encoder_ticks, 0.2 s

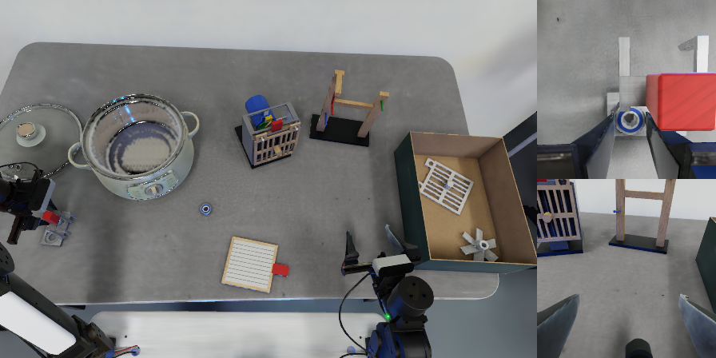R joints 2 1 1 -14 -7 -1, 235 -274 102, 95 14 -28, 14 -99 -2, 87. L joints 35 112 81 -68 13 132, 288 457 36, -2 -26 -96, -100 9 -1, 27. Camera 15 -4 852, 42 -6 -90, -1 -100 6
2075,2056,2058,1892,1970,2034,87,2449,3322,2973,1272,2201,3547,27

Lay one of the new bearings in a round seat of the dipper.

2075,2056,2058,1892,1970,2034,87,2448,3339,2986,1277,2202,3546,0
